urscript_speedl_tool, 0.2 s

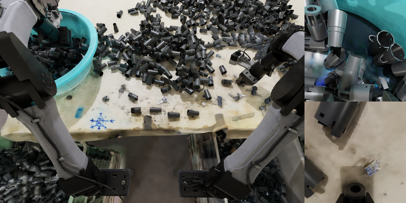R 400 549 349, -9 99 9, 77 1 64, 22. L -387 449 478, -15 90 40, 99 12 11, 59. Camera 563, -1 91 42, 100 1 0

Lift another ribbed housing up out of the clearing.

speedl(in_tool([0.014, -0.011, -0.065, 0.00, 0.00, 0.00]), a=5) # right
rq_move(255) # right
speedl(in_tool([0.014, 0.004, -0.064, 0.00, -0.01, 0.00]), a=5) # left
rq_move(89) # left
